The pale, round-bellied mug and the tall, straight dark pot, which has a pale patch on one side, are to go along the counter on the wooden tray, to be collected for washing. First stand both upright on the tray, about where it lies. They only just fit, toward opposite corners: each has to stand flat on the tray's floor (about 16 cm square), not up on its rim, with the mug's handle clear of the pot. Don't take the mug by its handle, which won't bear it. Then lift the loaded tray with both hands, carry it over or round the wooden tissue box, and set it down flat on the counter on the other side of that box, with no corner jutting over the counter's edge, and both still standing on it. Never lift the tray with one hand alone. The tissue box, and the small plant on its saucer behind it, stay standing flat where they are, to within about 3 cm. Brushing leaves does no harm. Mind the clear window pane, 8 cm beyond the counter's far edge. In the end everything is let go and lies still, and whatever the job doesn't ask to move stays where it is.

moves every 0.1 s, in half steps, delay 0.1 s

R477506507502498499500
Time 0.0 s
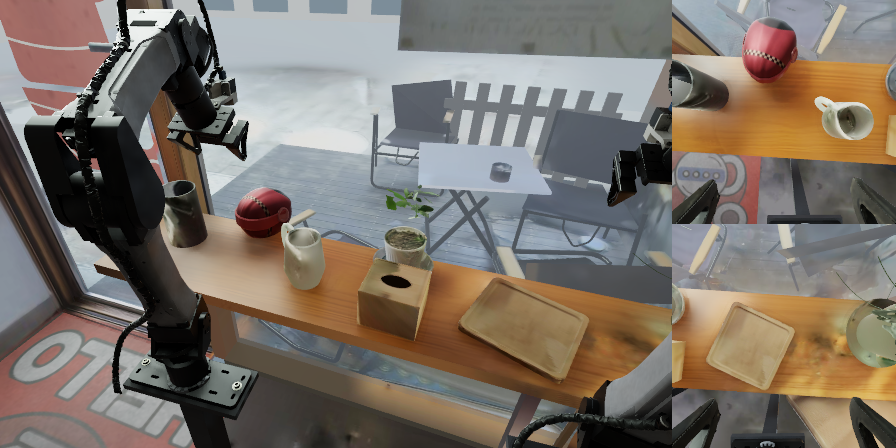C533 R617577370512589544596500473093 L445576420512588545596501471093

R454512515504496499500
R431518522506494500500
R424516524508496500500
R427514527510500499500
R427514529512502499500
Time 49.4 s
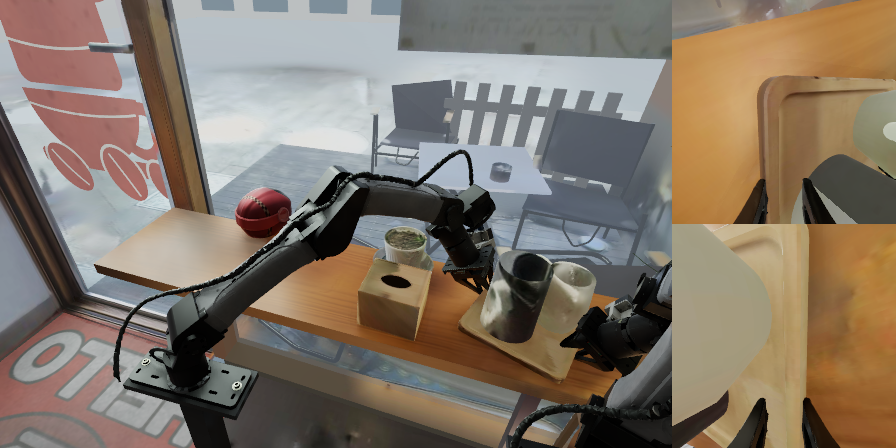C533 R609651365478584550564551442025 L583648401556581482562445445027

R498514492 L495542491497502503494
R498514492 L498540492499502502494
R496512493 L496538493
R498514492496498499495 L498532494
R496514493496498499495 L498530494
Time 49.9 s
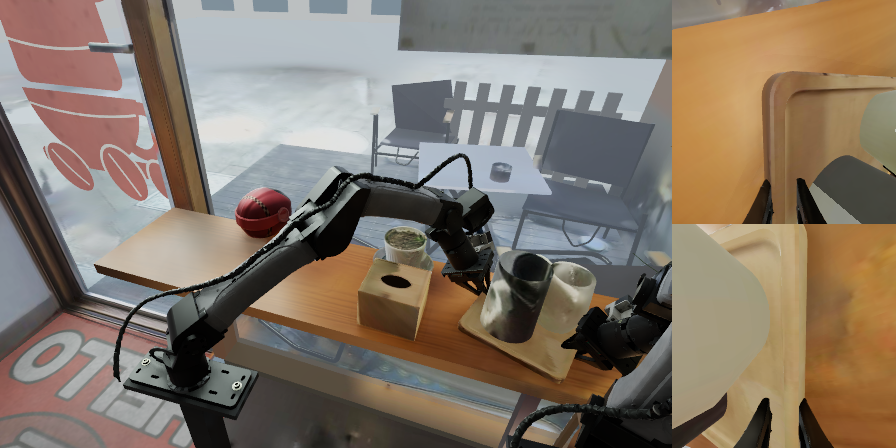C533 R610651365479584550564550442020 L583650401556581482562444445019

R496512493496498501492 L498530494499502502492
R494512493496498501494 L500526494499502502492
R493512496498498501485 L500524492499502502484
R493512496498498501485 L500524492499502502485
R493510496498498501486 L500520492499502502486
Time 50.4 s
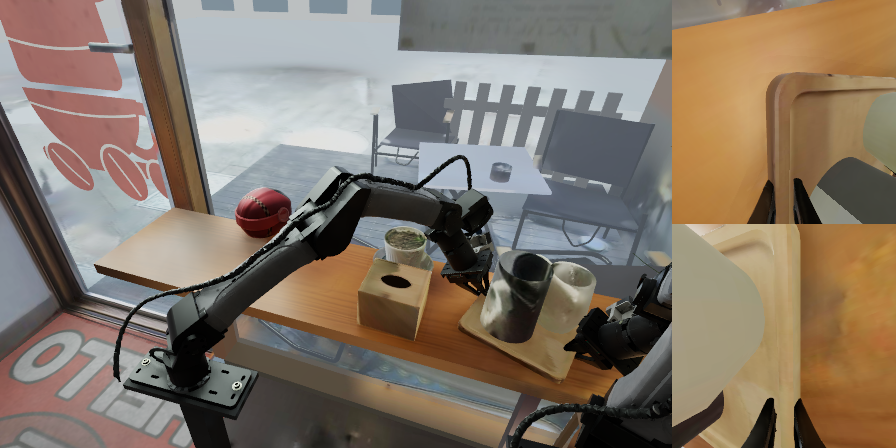C533 R610652364480584550564550441015 L582651401556581482562444445015

R493508496 L500516494
R493504496 L500508494
R493500496 L500502494
R493500496 L500502492
R493500496 L500502494
R493500496 L500502494
R493500496 L500502494
R493500496 L500502494
R495500495 L500502492
R495500495 L500502494
R495500495 L498502494
R495500497 L498502494
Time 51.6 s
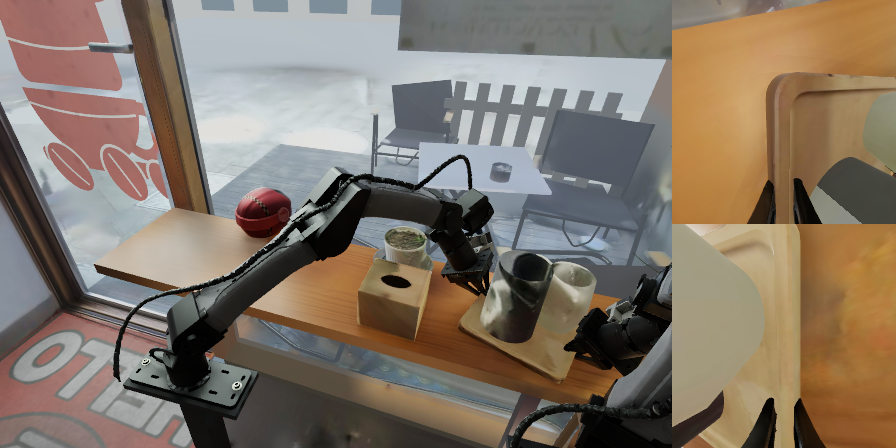C533 R610652364480584550564550441015 L583651401556581482562444445015

R495500497 L498502494
R495500497 L498502494
R495500497 L498502494
R496500499 L498502494
L498502494
L498502494
L498502494
L498502494
L498502494
R499490511506498500490 L514476498502502491490
R502480522515496500490 L530450502502504479490
R502478522515496500490 L532446501502504479490
R499462532519496501490 L538420504502506470490
R497444540525494501490 L547394505504508463490
R494432543525494501490 L541382505504508463490
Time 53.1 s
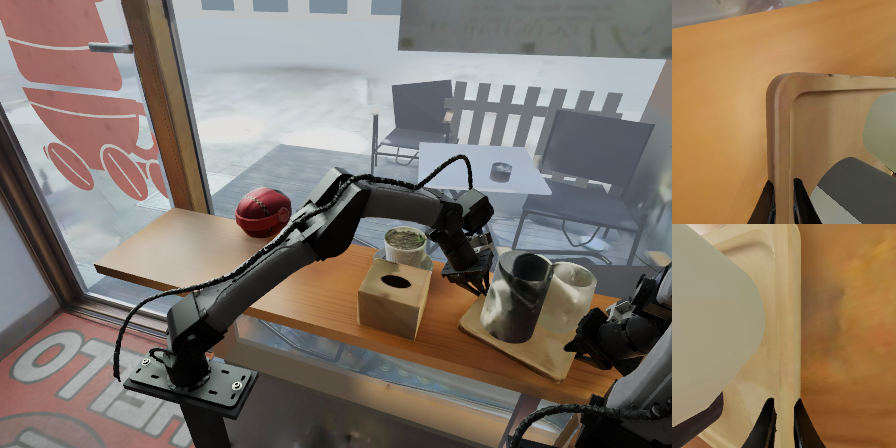C533 R610651364481585549564549441015 L582651401556581481562444445015

R490424546525494501490 L538370510505506465490
R490414551528492502490 L532358512507504465490
R493418556530490504490 L534360515509502466490
R496426559534490503490 L537362519513500465490
R500432565538490504490 L540364524515500465490
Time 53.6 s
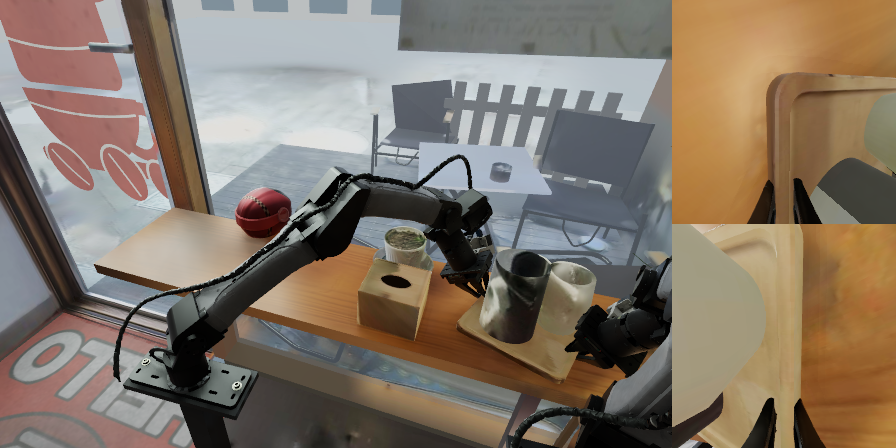C533 R608648361482588544563545437015 L581650398555580475561441446015

R503434568538490504490 L541364526517500464490
R503434568540490503490 L541364526517498464490
R503434568540490501490 L541364526517498464490
R498422567538490504490 L536354525517498464490
R495428564537490504490 L533362522515498465490
